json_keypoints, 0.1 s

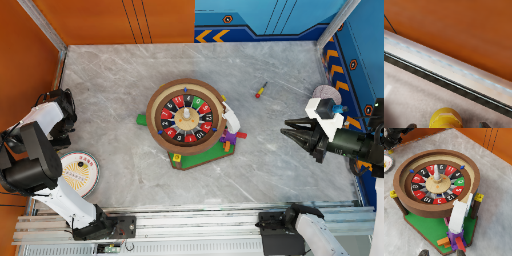R 221 -215 336, 48 76 -45, 84 -54 -2, 20. L 283 528 42, -28 64 -71, 91 41 2, 47. Camera 33 21 837, 36 -1 -93, -3 -100 0
{"right": {"points": [163.5, -305.9, 390.0, 203.9, -204.4, 336.3, 237.4, -226.1, 335.5]}, "left": {"points": [316.4, 451.0, 127.0, 313.8, 542.3, 42.2, 252.5, 514.5, 40.9]}}

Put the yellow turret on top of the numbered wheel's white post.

{"right": {"points": [163.6, -305.9, 390.0, 203.7, -204.4, 336.2, 237.5, -226.1, 335.4]}, "left": {"points": [317.0, 451.6, 121.8, 313.9, 543.0, 37.1, 252.3, 515.3, 36.4]}}
